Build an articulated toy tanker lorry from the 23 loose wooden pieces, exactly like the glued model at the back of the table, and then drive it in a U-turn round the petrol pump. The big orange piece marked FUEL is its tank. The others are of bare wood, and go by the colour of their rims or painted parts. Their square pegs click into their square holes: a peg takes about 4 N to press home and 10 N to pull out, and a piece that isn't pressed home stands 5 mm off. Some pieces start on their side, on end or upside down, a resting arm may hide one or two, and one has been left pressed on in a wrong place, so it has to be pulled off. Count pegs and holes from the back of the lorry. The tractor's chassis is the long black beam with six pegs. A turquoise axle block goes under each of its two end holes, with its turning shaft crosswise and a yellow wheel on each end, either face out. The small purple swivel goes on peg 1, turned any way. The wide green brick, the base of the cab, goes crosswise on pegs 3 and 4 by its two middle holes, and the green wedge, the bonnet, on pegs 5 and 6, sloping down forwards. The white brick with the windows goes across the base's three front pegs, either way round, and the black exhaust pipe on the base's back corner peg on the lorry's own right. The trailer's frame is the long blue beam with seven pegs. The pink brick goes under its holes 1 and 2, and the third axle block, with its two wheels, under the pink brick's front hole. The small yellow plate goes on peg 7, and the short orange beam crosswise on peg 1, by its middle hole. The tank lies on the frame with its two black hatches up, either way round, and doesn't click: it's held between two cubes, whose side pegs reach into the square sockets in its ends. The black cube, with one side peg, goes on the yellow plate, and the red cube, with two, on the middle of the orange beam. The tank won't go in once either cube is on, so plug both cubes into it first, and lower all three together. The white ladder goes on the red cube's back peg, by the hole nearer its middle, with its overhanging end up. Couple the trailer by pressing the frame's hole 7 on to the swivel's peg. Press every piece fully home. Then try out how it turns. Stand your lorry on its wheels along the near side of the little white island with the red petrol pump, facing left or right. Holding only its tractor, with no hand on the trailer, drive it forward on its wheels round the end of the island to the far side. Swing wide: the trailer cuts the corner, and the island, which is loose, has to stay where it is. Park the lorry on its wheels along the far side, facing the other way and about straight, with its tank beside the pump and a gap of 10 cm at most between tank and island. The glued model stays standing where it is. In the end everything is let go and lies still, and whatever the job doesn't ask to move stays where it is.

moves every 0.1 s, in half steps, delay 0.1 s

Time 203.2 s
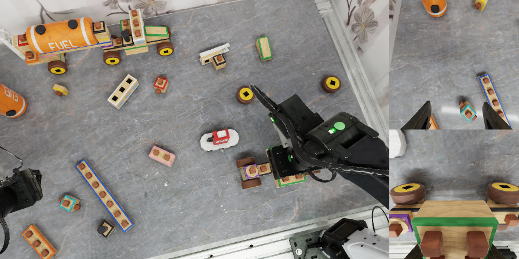C574 R557669277502600498598499521063 L407655269484587547595500532065

R502490509507500504490
R502490509507500504490
R503490507505500503490
R501490504
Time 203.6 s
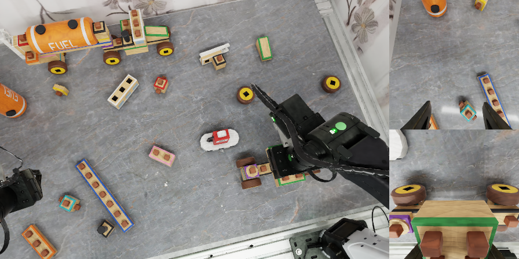C574 R557669277501600499598499521063 L407655269484587547595500532065

R502494502
hold
hold
hold
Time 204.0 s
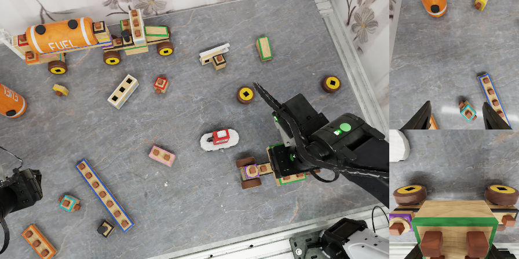C574 R557668278500600500598500521063 L407655269484587547595500532065

hold
R500504502504500501490
R500510502505502503490
R502512502505502503490
R502514500506502501490
R500514502506502501490
R500510502
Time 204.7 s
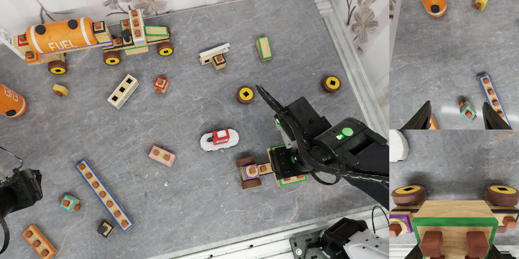C574 R558670277499600502598501521063 L407655269484587547595500532065

R499506504
R499504506
R499504504
R502504502
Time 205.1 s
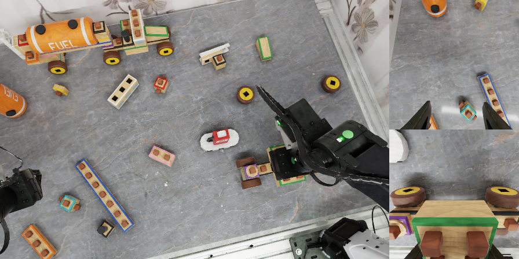C574 R558670277498600504598501521063 L407655269484587547595500532065

R502504500
R502504500
hold
hold
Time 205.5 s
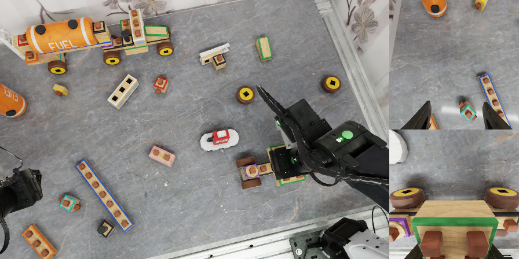C574 R558671278499600504598501520063 L407655269484587547595500532065

hold
hold
R498502498
R496502499500498500490
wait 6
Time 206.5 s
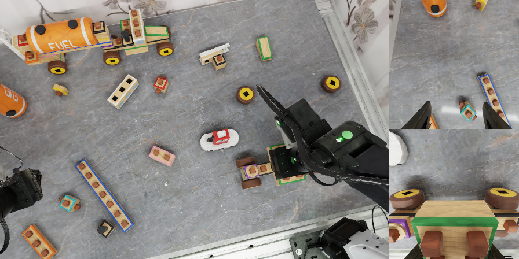C574 R558671278498600505598501520063 L407655269484587547595500532065

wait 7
R500502500498500500490
R500504500
R500506500496500499490
R500506500
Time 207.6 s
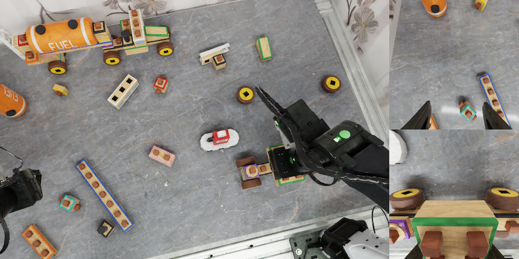C574 R558671278499600504598500520063 L407655269484587547595500532065

R500506500497500497490
R500506502497500497490
R500506502495500497490
hold
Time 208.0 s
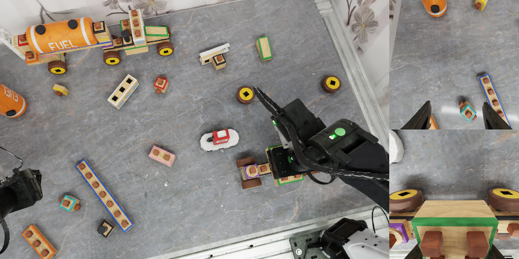C574 R558673278500600502598499520063 L407655269484587547595500532065

hold
hold
hold
hold
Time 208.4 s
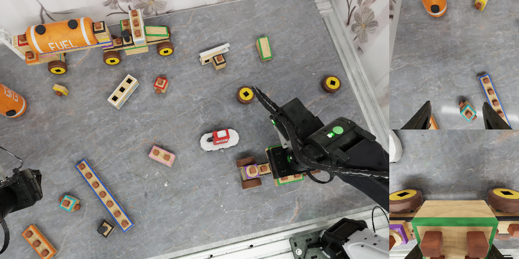C574 R558673278501600501598499520063 L407655269484587547595500532065

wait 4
R501508496498500500490
R504516491497500497490
R509522486493500496490
R512528482491500494490
R513534478489500494490
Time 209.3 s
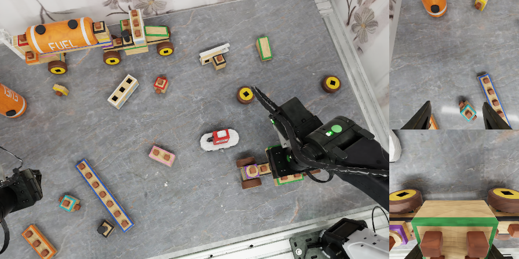C574 R558673278501600500598499520063 L407655269484587547595500532065

R516536475487500493490
R515534477489500494490
R515528479491500494490
R512518484493500494490
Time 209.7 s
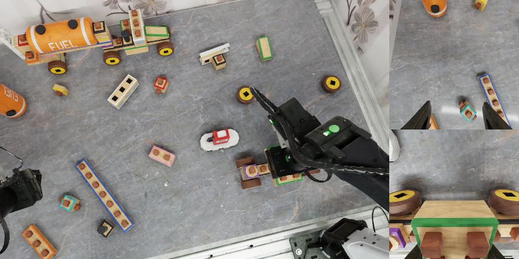C574 R557674278501600500598499520063 L407655269484587547595500532065

R508508490497500497490
R505502495500500498490
R502496498502500500490
R502496498
R502496498
R502496498
R502496500
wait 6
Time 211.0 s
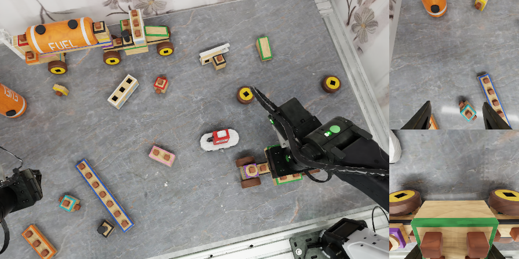C574 R557674278501600501598499520063 L407655269484587547595500532065

hold
hold
hold
R500500498500500500514
R500500498500500500506
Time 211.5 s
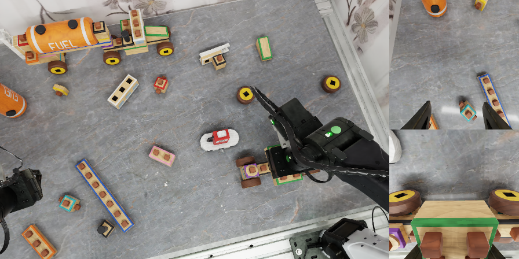C574 R557674278501600501598499520063 L407655269484587547595500532065

hold
hold
R502506498
R502506498
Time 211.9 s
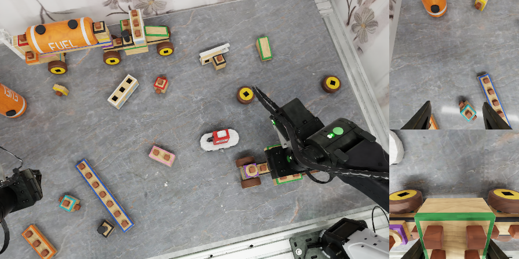C574 R557673278500600502598500520069 L407655269484587547595500532065

R502506498
R501498496
R500488498
R500474498
R500460500
R497454503
R499454504
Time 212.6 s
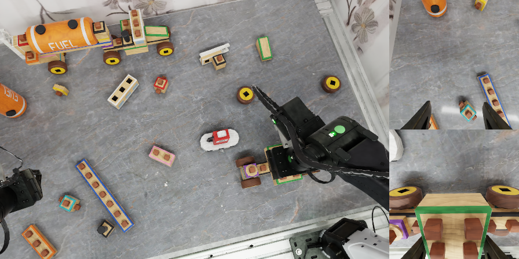C574 R557671278501600501598499520069 L407655269484587547595500532065

R500466500
R500476498
R500482500
R500484502
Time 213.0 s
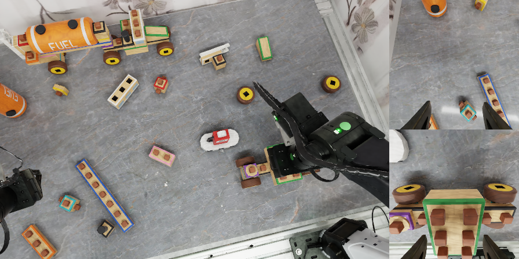C574 R558668278501600500598499520069 L407655269484587547595500532065

R497484503
R497484505
R497488505
R499492504
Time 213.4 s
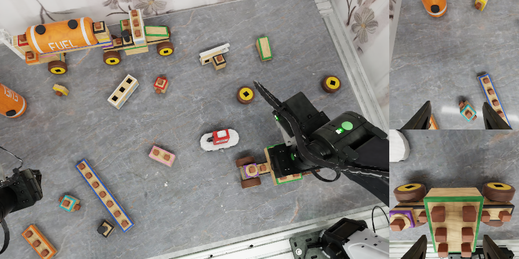C574 R557666278501600500598499520069 L407655269484587547595500532065

hold
hold
hold
hold
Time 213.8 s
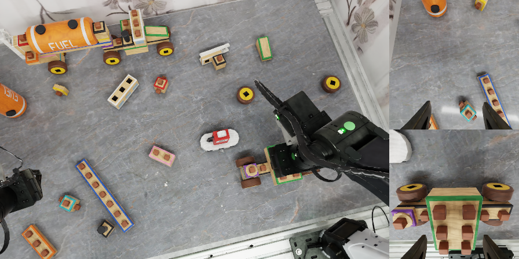C574 R557666278501600501598499520069 L407655269484587547595500532065

R499486504
R498472508
R499460533503500503500
R501462551505498503500
R503476570505498503482
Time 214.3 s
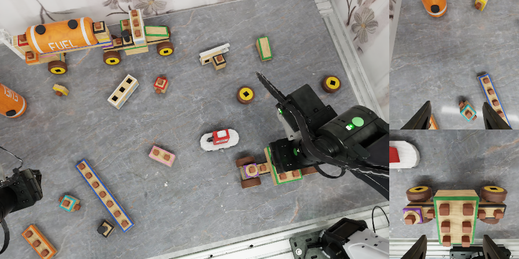C574 R557660281498600505598501520069 L407655269484587547595500532065

R502492578504496501482
R500502578503496503490
R496506583507494504500
R493506589511494506500
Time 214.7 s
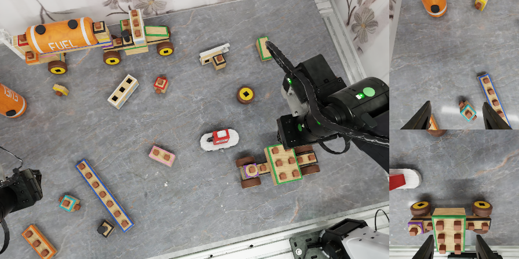C574 R558657293498600508598501519051 L407655269484587547595500532065

R490506596512494509500
R488510602514494509500
R488512604516494510500
R486514603518494510500
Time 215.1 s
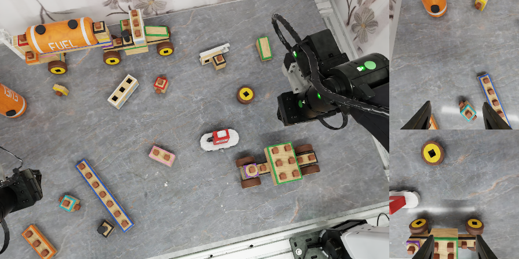C574 R559656307496599514598501520051 L407655269484587547595500532065

R484516603518494510500
R484518605520496510500
R483518607520496510500
R485522609520496510500
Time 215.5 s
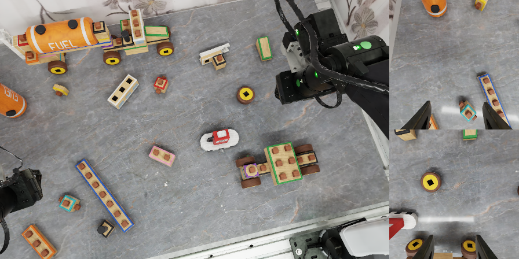C574 R559658321494597522598501521051 L407655269484587547595500532065

R484522611521496509500
R485524609523494509500
R483528607521494509500
R485532607521496509500
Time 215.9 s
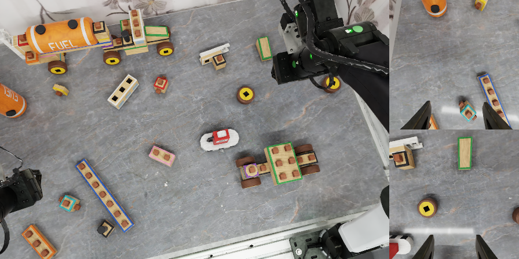C574 R558660336492595531597501522051 L407655269484587547595500532065

R485532609521496507500
R485538607521496507500
R486542605521496507500
R488540594519496506500
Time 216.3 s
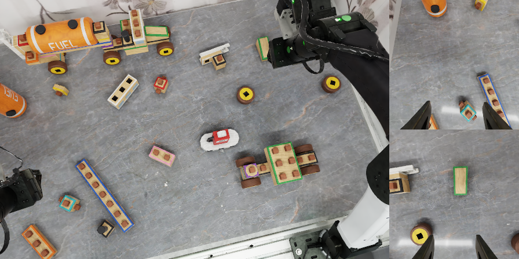C574 R558664350491592538597500523051 L407655269484587547595500532065

R490546586517498506500
R488546575515498505500
R487544569515498505500
R488544557513498505500
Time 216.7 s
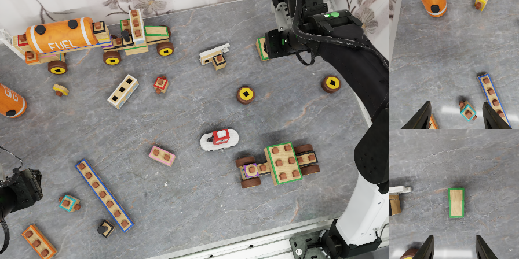C574 R557670360490589544597499523051 L407655269484587547595500532065

R490542547511498504500
R492536539509498504500
R492534535509498504500
R493530531507498504500
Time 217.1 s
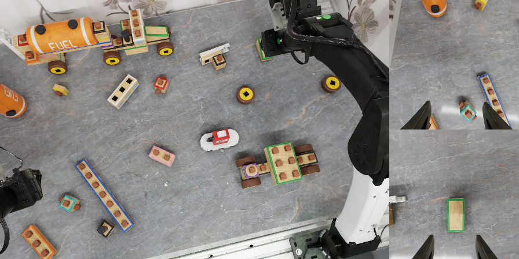C574 R557675364490588546597499524051 L407655269484587547595500532065

R492532527507498504500
R493536525505498503500
R493538523
R494540519
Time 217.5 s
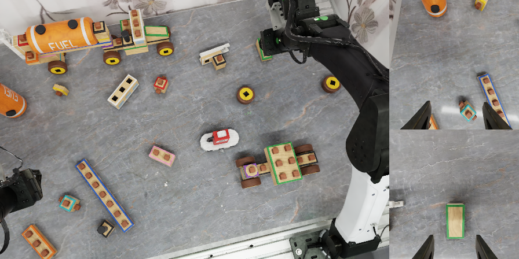C574 R556676366489587548597498524051 L407655269484587547595500532065

R494536517
R495532515
R495528513
R496526511
